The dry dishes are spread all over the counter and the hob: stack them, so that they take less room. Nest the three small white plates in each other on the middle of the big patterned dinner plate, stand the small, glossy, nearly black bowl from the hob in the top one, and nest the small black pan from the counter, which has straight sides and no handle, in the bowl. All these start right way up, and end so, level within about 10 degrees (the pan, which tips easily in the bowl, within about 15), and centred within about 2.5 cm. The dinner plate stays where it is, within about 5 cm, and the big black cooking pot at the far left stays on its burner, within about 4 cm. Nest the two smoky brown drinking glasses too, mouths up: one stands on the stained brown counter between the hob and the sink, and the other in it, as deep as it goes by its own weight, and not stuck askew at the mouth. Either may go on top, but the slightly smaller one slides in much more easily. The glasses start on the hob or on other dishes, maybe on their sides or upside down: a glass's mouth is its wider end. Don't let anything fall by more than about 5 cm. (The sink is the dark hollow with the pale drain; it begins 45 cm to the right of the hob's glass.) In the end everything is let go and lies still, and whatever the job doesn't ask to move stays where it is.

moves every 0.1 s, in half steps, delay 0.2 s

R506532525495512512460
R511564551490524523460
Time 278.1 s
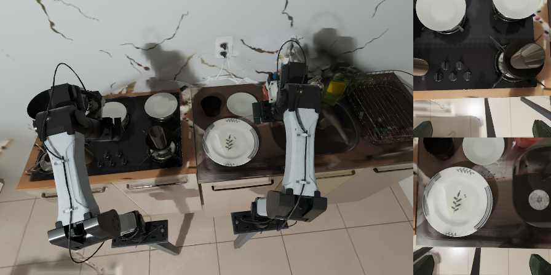C559 R552651363496588547599499511092 L418650348497588548600500507092

R512592582488538541461
R511604597489546555479
R506604601494552566490
R502604601495554570500
R501606597495552574500
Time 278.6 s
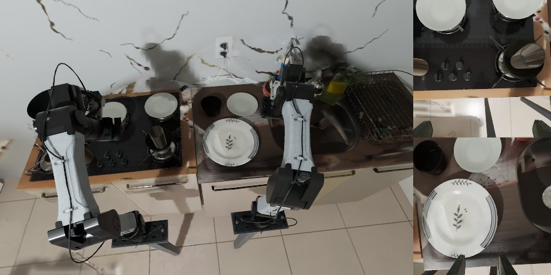C559 R556669381487588547597520489033 L418650348497588548600500507092

R501608595494550578500
R503610591496548580500
R501608589498544582500
R500596578498538580500
R499586570500532580500
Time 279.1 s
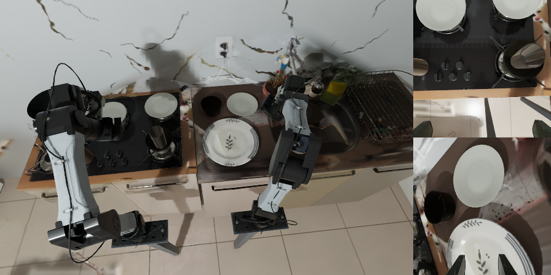C559 R559692404469575558572559463033 L418650348497588548600500507092

R497560552501524568500
R493540535498516558500
R490518515496508540500
R494504503498504524500
R496498500499500514500
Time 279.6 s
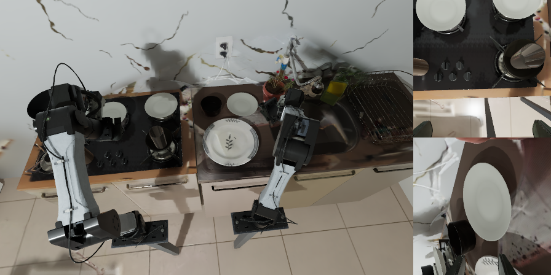C559 R560706416454559567539581456033 L418650348497588548600500507092

R500500498499500508500
hold
hold
hold
hold
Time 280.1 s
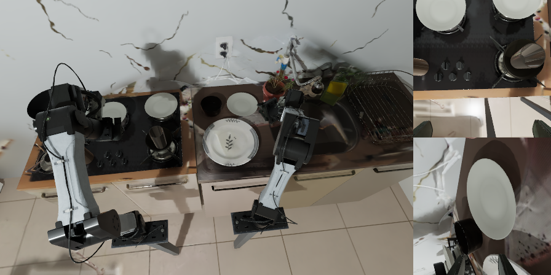C559 R559705416452557567535582455033 L418650348497588548600500507092

hold
hold
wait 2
R500534502498500500500
R498568500494500501500
R494590501492500501500
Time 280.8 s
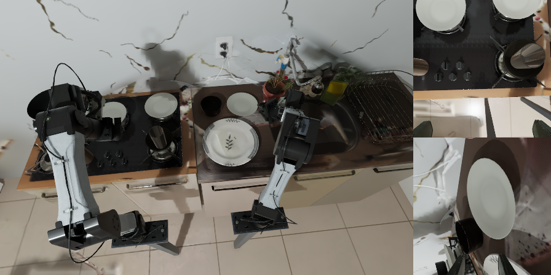C559 R559706417451556567535583457033 L418650348497588548600500507092

R491590505492500501500
R487560515
R482538522
R477518528
R472508535
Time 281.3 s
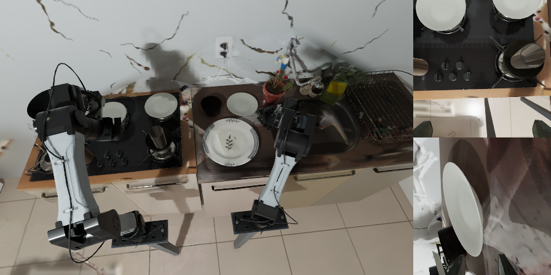C559 R559722418451557565533582453033 L418650348497588548600500507092

R474496544505500494500
R477488550507500495500
R479488546507502495500
R482490544504502496500
R489490533
